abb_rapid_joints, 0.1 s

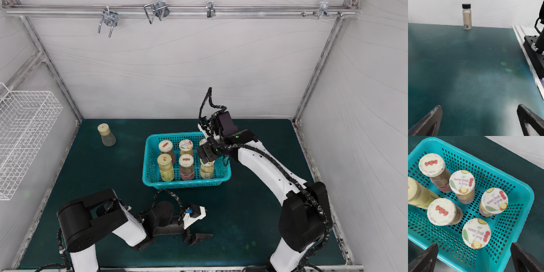R joints 27 96 84 -41 -4 -5, 393 -82 211, 51 34 -79, 56 -83 0, 84. L joints -56 107 24 63 23 8, 169 -72 71, 15 -94 -31, -99 -17 2, 85. Camera -127 -50 895, 65 -2 -76, -1 -100 1
T_ROB_R: MoveAbsJ [27.0,95.9,84.4,-40.6,-4.3,-5.4], vmax, fine, tool0;
T_ROB_R: g_MoveTo 83.8;
T_ROB_L: MoveAbsJ [-56.3,107.1,24.0,63.1,23.4,7.5], vmax, fine, tool0;
T_ROB_L: g_MoveTo 84.5;

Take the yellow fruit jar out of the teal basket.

T_ROB_R: MoveAbsJ [27.0,95.5,84.9,-40.3,-4.9,-5.5], vmax, fine, tool0;
T_ROB_R: g_MoveTo 83.9;
T_ROB_L: MoveAbsJ [-56.6,108.8,25.0,65.8,25.0,7.8], vmax, fine, tool0;
T_ROB_L: g_MoveTo 83.6;
